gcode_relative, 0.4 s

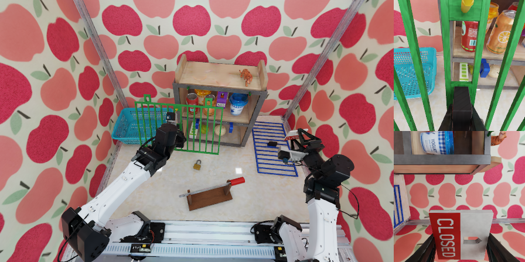R 307 -342 341, 98 19 2, -2 1 100, 61. L 358 157 293, 89 -13 -44, -12 -99 5, 17. Camera -94 55 867, 62 1 -78, 2 -100 0

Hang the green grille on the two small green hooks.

T1 G91 G1 X0.0 Y0.0 Z0.0 A0.0 B0.0 C0.0 S20.4
T2 G91 G1 X6.0 Y-45.3 Z-4.0 A1.4 B-5.5 C-1.3 S0.0
